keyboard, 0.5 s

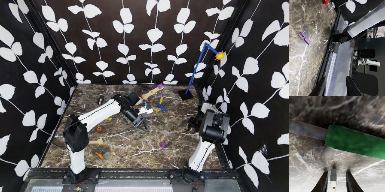R 348 878 404, -16 97 -18, 77 1 -64, 30. L 18 684 321, 71 47 -52, 21 -85 -48, 33. Camera 892, 1 77 64, 100 -1 0

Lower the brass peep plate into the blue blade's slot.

R> a1 r6 s6 k1 x30 L> a2 r2 w6 i2
